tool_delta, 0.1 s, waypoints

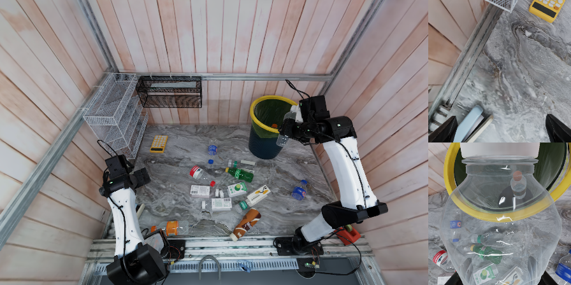R 310 534 483, -8 77 63, 95 25 -18, 54. L -349 715 344, -24 85 48, 88 -2 47, 90. Camera 895, 1 78 62, 100 -1 0

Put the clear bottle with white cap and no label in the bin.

R583474494507519489460 L500500500501501500501
